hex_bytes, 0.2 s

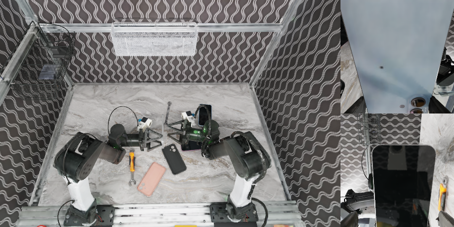R 17 778 422, -99 0 16, 0 100 2, 88. L -27 784 379, 100 0 2, 0 -100 0, 71. Camera 935, 2 83 55, 100 -2 0

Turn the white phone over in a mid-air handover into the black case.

7F87FA8438008008000BD8017FC8008058007F65F8
